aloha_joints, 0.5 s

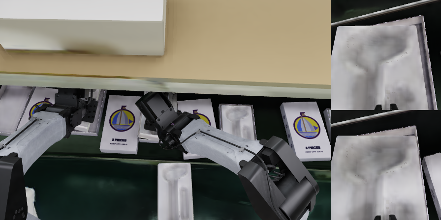R joints 47 115 78 -18 21 48, 386 41 83, 64 15 -76, -5 -97 -23, 10. L joints -5 93 54 -14 -13 9, 407 285 94, 60 18 -78, -8 -96 -28, 10. Camera -23 2 857, 48 3 -88, 5 -100 -1
[-0.083, 1.626, 0.935, -0.239, -0.226, 0.161, 0.10, 0.814, 2.010, 1.367, -0.310, 0.374, 0.830, 0.10]

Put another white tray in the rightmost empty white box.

[-0.086, 1.675, 0.935, -0.163, -0.228, 0.159, 0.07, 0.792, 2.047, 1.369, -0.236, 0.352, 0.803, 0.07]
